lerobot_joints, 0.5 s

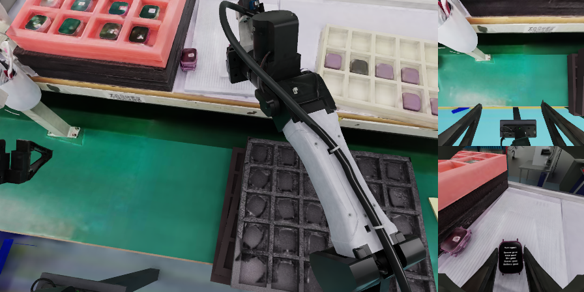R joints 27 132 139 -35 2 1, 582 -7 296, 80 38 -46, 43 -90 0, 39. L joints 13 77 98 -83 7 12, 277 347 312, 48 -1 -88, 0 -100 0, 92. Camera 170 -23 699, 40 6 -92, 14 -99 0
{"right_j1.pos": 27.2, "right_j2.pos": 132.5, "right_j3.pos": 139.5, "right_j4.pos": -34.6, "right_j5.pos": 2.0, "right_j6.pos": 0.6, "right_grip.pos": 42, "left_j1.pos": 13.3, "left_j2.pos": 77.2, "left_j3.pos": 98.4, "left_j4.pos": -83.5, "left_j5.pos": 7.2, "left_j6.pos": 12.1, "left_grip.pos": 100}

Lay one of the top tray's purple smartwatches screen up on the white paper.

{"right_j1.pos": 27.6, "right_j2.pos": 138.1, "right_j3.pos": 148.5, "right_j4.pos": -38.7, "right_j5.pos": 1.0, "right_j6.pos": -0.1, "right_grip.pos": 0, "left_j1.pos": 13.3, "left_j2.pos": 77.2, "left_j3.pos": 98.4, "left_j4.pos": -83.5, "left_j5.pos": 7.2, "left_j6.pos": 12.1, "left_grip.pos": 100}
